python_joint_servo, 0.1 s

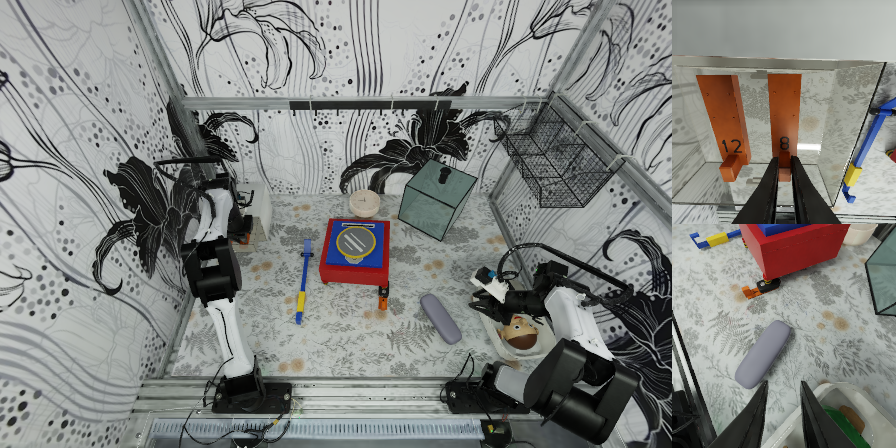R joints -30 69 45 -63 -42 -85, 214 -303 133, 38 56 -74, 83 -56 0, 36. L joints 13 125 118 -80 2 9, 429 395 133, 7 1 -100, 6 -100 -1, 11. Camera -137 80 901, 63 1 -77, 0 -100 -1
right.servo_j([-0.523, 1.204, 0.782, -1.107, -0.739, -1.492])
right.gripper.move(0.036)
left.servo_j([0.219, 2.178, 2.063, -1.390, 0.042, 0.154])
left.gripper.move(0.011)

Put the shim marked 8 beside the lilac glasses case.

right.gripper.move(0.035)
left.servo_j([0.223, 2.181, 2.066, -1.393, 0.050, 0.158])
left.gripper.move(0.000)
